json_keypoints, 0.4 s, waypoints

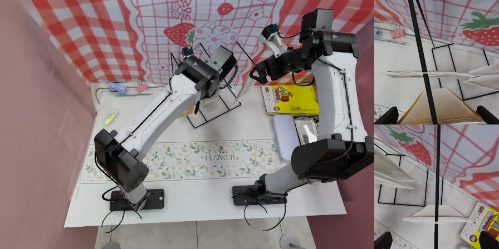R 387 -224 282, 46 30 -84, 51 -86 -2, 94. L 338 28 253, 54 18 -82, 23 -97 -6, 84. Camera -30 55 799, 39 -3 -92, -4 -100 1
{"right": {"points": [331.0, -259.2, 382.5, 357.4, -174.6, 283.5, 415.7, -272.5, 281.0]}, "left": {"points": [272.7, 7.1, 351.1, 349.7, -22.1, 249.6, 325.7, 78.8, 255.5]}}

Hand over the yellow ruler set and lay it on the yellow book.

{"right": {"points": [327.5, -258.7, 383.2, 354.2, -174.0, 284.2, 412.5, -272.6, 281.9]}, "left": {"points": [230.7, -2.9, 346.2, 301.5, -36.1, 242.7, 289.5, 61.4, 250.2]}}
